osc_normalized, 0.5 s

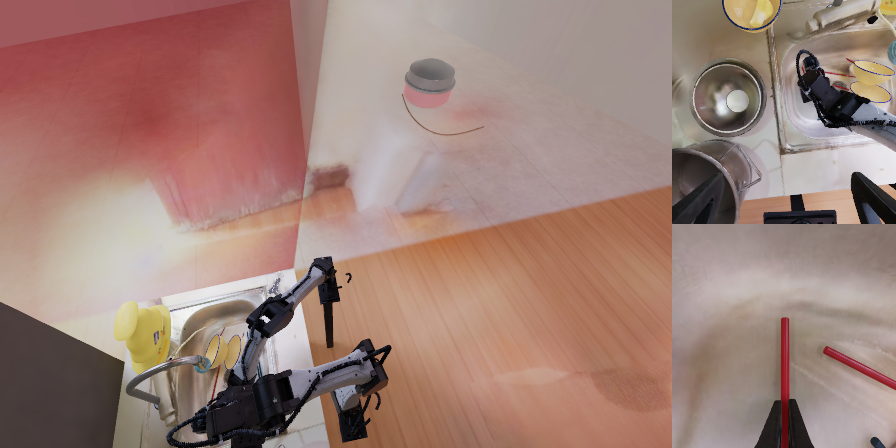R 447 164 18, 53 12 -84, 28 -96 4, 5. L 278 267 456, 44 -3 -90, -3 -100 2, 94. Camera 69 383 1334, -11 -60 -79, -98 18 0

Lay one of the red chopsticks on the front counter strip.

[-0.007, -0.011, -0.021, -0.011, 0.013, 0.001, 1.00, 0.000, 0.000, 0.000, 0.000, 0.000, 0.000, -1.00]
